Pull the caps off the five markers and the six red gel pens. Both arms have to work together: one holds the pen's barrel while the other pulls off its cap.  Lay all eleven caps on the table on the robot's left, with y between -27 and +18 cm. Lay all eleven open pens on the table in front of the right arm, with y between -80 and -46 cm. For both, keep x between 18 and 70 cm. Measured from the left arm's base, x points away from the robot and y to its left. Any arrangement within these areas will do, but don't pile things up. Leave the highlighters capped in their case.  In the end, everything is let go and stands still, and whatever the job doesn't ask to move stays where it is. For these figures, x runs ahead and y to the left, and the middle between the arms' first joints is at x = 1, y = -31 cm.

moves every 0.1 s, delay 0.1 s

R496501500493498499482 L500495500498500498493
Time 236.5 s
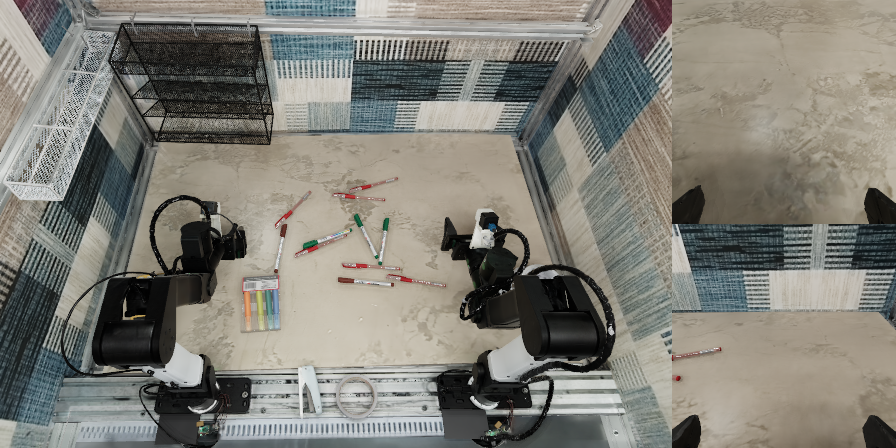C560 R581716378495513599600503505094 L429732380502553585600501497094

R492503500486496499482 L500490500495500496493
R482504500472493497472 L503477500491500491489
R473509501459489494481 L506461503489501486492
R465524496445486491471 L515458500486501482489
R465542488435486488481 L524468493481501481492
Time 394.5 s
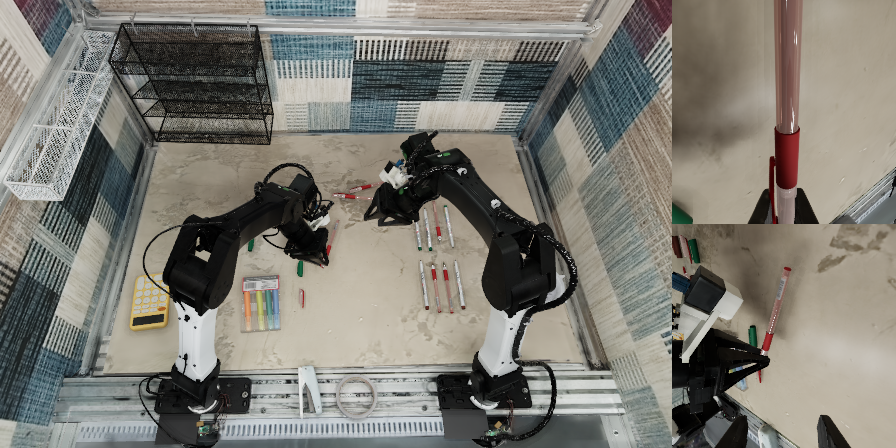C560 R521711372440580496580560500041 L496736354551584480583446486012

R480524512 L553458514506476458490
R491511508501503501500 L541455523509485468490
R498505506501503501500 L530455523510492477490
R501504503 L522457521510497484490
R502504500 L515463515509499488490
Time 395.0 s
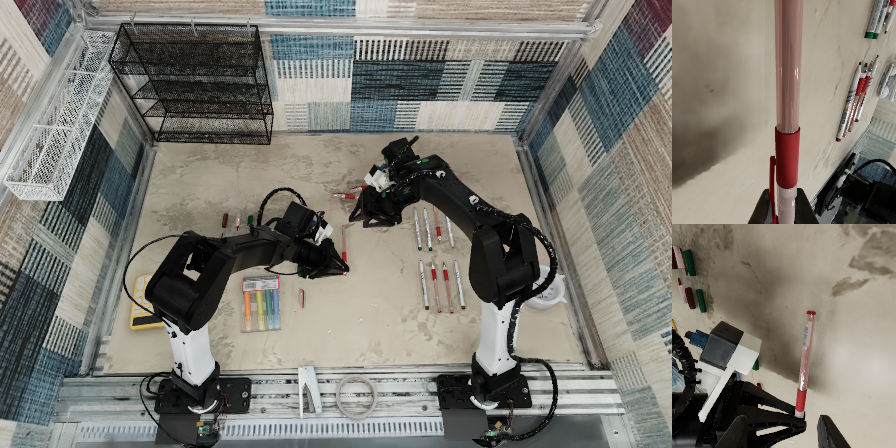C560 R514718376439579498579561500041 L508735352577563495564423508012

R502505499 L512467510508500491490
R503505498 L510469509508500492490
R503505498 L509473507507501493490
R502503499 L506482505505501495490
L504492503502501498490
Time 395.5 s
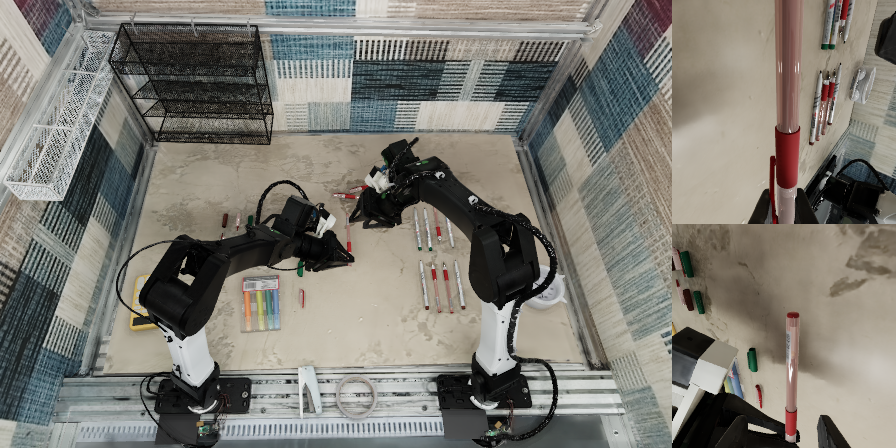C560 R515719375439579497579561499041 L511728355582557500557418504012

L502498502
hold
hold
L499503499
L499503499
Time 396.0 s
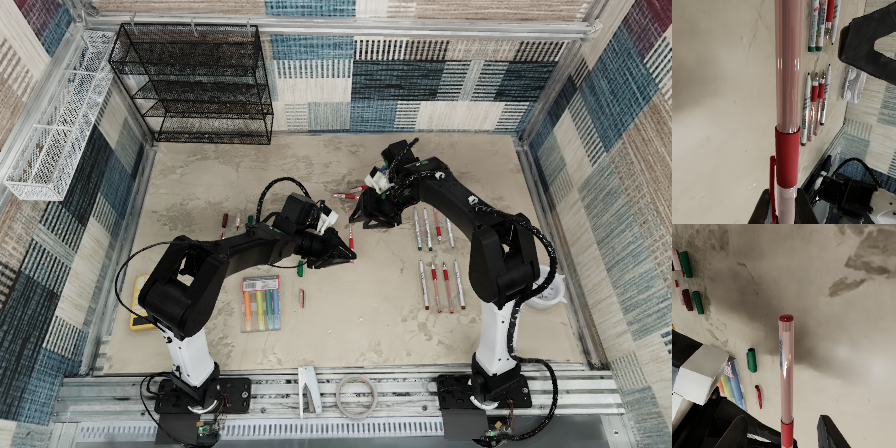C560 R515719376439579498579561499041 L512726356583556500556417502012

L499503499
L499503499
L499503499
L499502499
L499502500
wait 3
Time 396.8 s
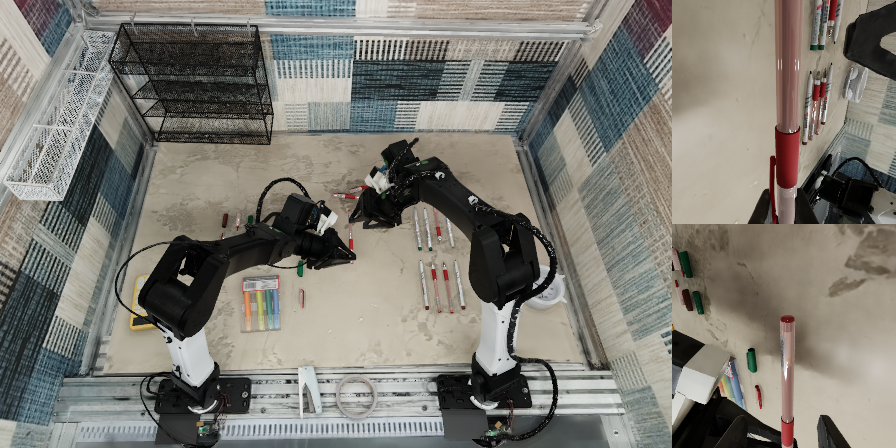C560 R515719376439579498579561499041 L512726355583556500556417503013

R498507499
R495515498
R490522497
R484524497
R481520499
R481518501
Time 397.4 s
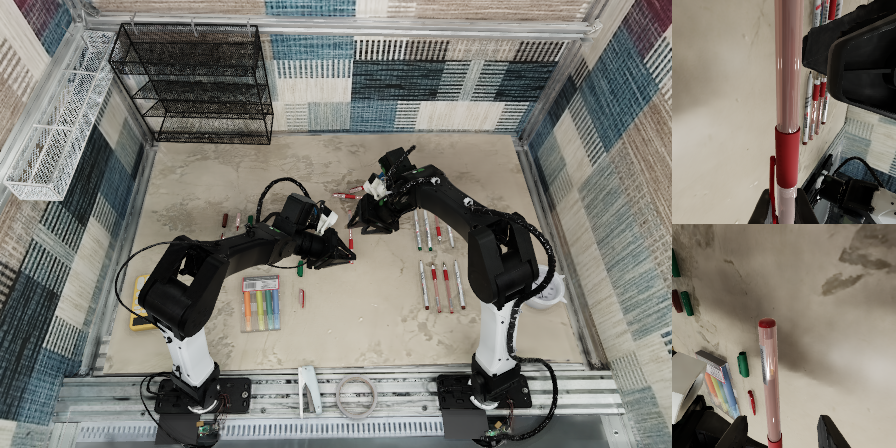C560 R513725374440580498580560498041 L512726355583556500556417502013

R486515503
R490512502
R493509501
R495508500
R496508499499499499460
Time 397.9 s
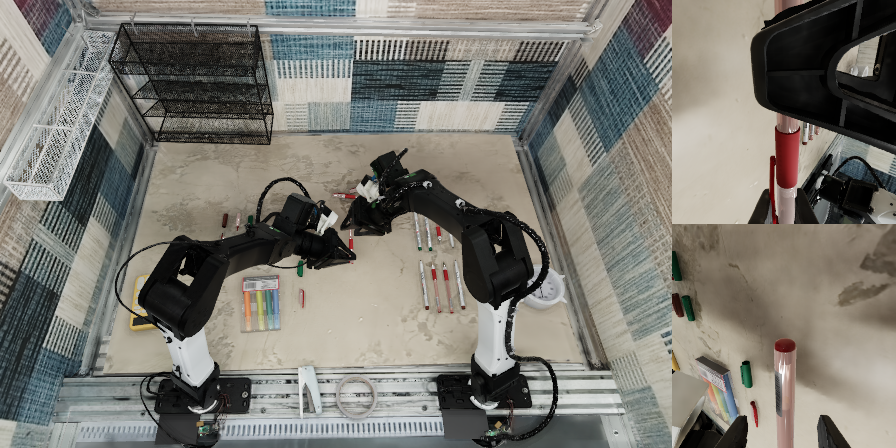C560 R510727375439579499579561499041 L512726356583556500556417502013

R496508499499499499460
R496508499499499499481
R495506499499499500494
R496504500499500500494 L501499501
R497501501500500501494 L502497502
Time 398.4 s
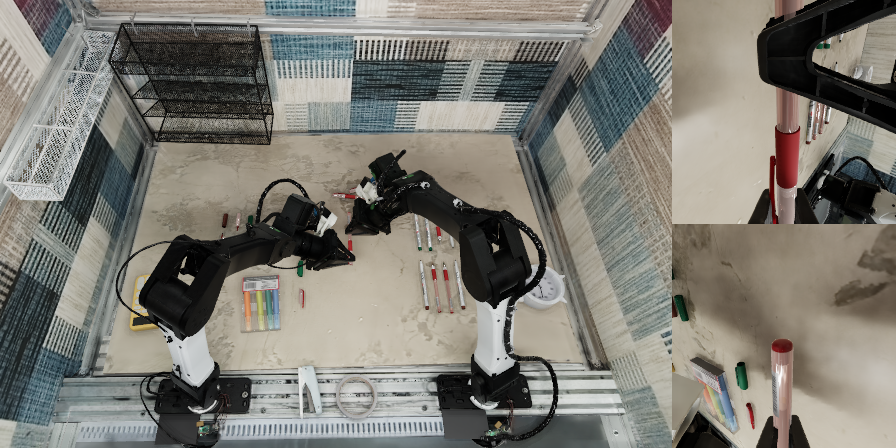C560 R509728374440580498580560499007 L511728355582557499557418504012

R497500501 L502496502
R498499501 L502495502
R499498501 L502495502
R500497501 L502495502
R499497504501501501494 L503495499501501498490
R499497507502502501494 L503496495500503498490
R499497515505504501494 L503496487498506498490
R499497523509507501494 L503496479496509498490
R499497534510508501494 L503496468495511498490
R499497543511509501494 L504495458493512498490
R500496551511508501494 L505495448493511498490
